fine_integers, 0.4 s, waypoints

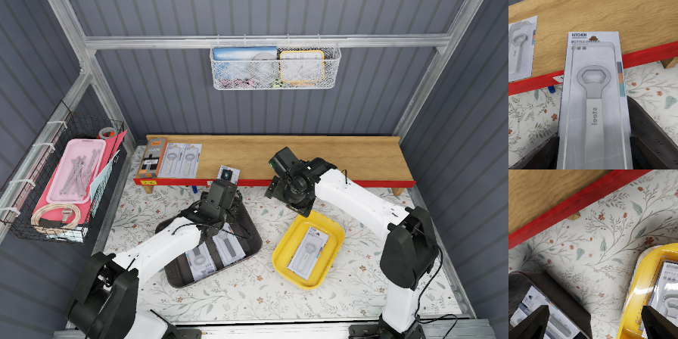R 357 -47 153, 31 12 -94, -42 -87 -25, 87. L 370 154 144, 73 0 -68, -19 -96 -20, 67. Camera -107 54 902, 62 -1 -78, -2 -100 -1
35651,-4734,15298,-28362,6911,-4022,8660,36967,15375,14413,-27555,3869,-11966,6733

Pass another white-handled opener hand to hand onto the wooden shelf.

34343,-8399,14620,-29122,7398,-3804,8650,44009,16559,16460,-28414,2474,-12433,5432
